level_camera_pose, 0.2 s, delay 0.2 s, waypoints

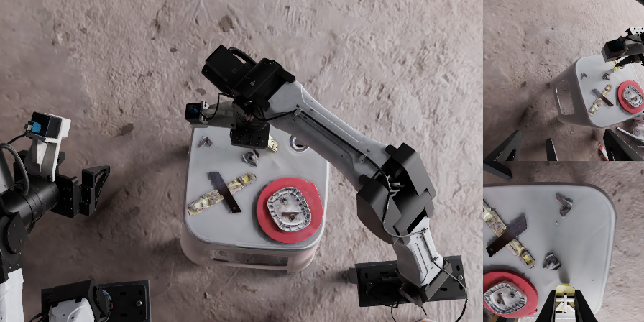R 9 967 246, -10 99 -5, 10 6 99, 20. L -253 809 152, 35 76 55, 93 -20 -31, 82. Camera 1065, 0 98 19, 100 0 0
R502742312490599495510506599020 L437702288535576555593480469082

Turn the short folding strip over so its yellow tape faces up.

R505725301438578497503506600016 L461706287573544552565477428069
